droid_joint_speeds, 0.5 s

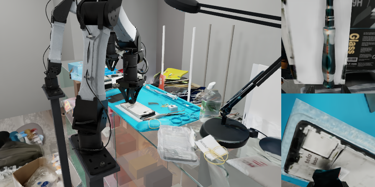R joints 41 106 71 -57 0 11, 242 -99 43, -2 -3 -100, 51 -86 2, 31. L joints -4 103 78 -66 0 -5, 323 290 88, -1 1 -100, 3 -100 -1, 33. Camera -141 -825 371, 48 81 -34, 86 -51 0

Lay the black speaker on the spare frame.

[0.00, 0.01, -0.02, 0.02, 0.00, 0.00, 0.69, 0.00, 0.00, 0.00, 0.00, 0.00, 0.00, 0.64]
